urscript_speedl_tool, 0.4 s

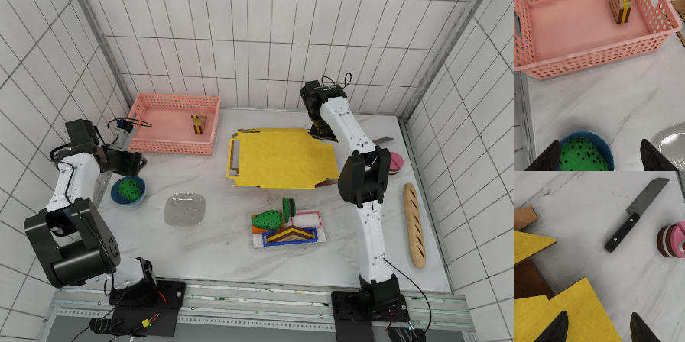R 264 729 630, 46 86 22, 82 -33 -47, 51. L -368 695 512, 19 77 61, 95 1 -31, 74. Camera 856, 1 83 56, 100 -1 0

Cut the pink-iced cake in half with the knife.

speedl(in_tool([0.105, 0.095, 0.179, -0.20, 0.15, 1.10]), a=5) # right
rq_move(115) # right
speedl(in_tool([0.000, 0.000, 0.000, 0.00, 0.00, 0.00]), a=5) # left
rq_move(50) # left
